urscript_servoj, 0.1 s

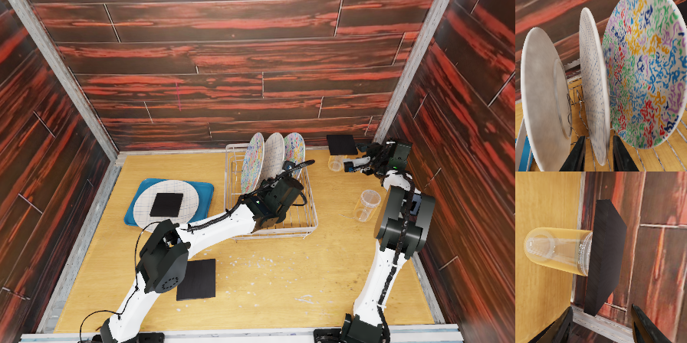R joints -23 128 95 3 -39 -110, 592 -446 147, 86 31 -40, 37 14 92, 55. L joints -56 132 112 -17 -46 -7, 438 -121 182, 91 -6 -42, -21 -92 -34, 25. Camera -110 -69 898, 64 0 -77, -2 -100 -2
servoj([-0.4072, 2.2411, 1.6591, 0.0514, -0.6787, -1.9184]) # right
rq_move(103) # right
servoj([-0.9791, 2.3002, 1.9534, -0.2945, -0.7997, -0.1152]) # left
rq_move(185) # left

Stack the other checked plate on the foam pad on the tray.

servoj([-0.3904, 2.2925, 1.7061, 0.0536, -0.6652, -1.9042]) # right
rq_move(102) # right
servoj([-0.9649, 2.3327, 1.9686, -0.2648, -0.7721, -0.0951]) # left
rq_move(188) # left
